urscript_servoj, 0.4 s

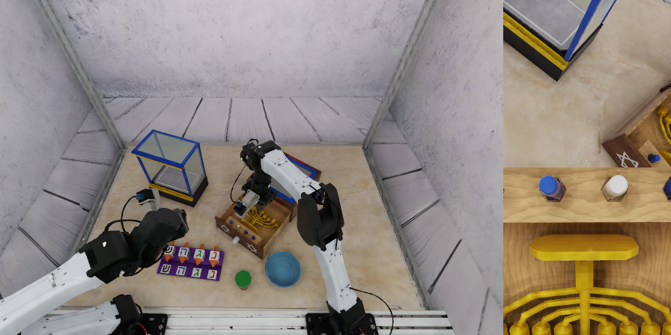R joints 31 129 120 -85 -12 -112, 341 -57 101, -18 14 -97, 61 79 0, 34. L joints -52 51 52 -47 -38 -59, 230 174 234, 82 -5 -57, 19 -92 35, 59. Camera -141 -46 879, 65 0 -76, 0 -100 0
servoj([0.5453, 2.2582, 2.0940, -1.4905, -0.2129, -1.9495]) # right
rq_move(161) # right
servoj([-0.9087, 0.8956, 0.9137, -0.8279, -0.6660, -1.0269]) # left
rq_move(91) # left

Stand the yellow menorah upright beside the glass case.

servoj([0.5646, 2.2416, 1.9743, -1.3908, -0.2100, -1.9382]) # right
servoj([-0.9070, 0.8922, 0.9090, -0.8245, -0.6875, -1.0422]) # left
rq_move(89) # left
